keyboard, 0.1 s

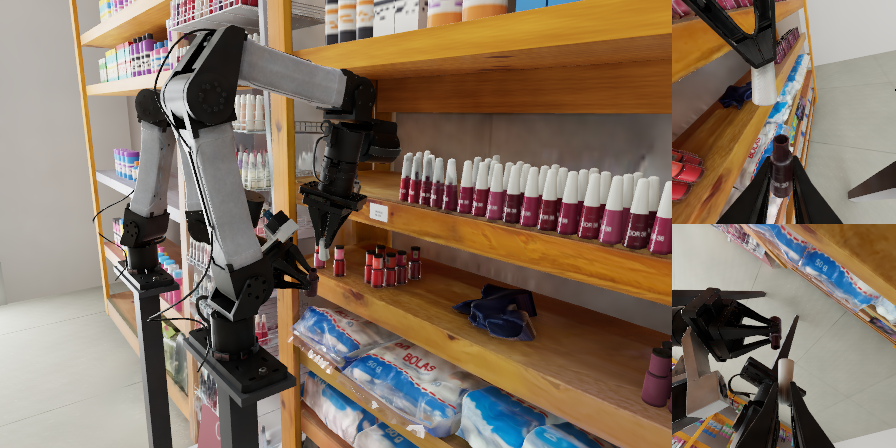R -20 218 798, -20 98 8, 92 22 -34, 13. L -49 306 836, 84 33 -44, -54 33 -78, 23. Camera 379, 0 23 97, 100 0 0

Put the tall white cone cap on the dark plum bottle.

R> f1 x13 L> x14
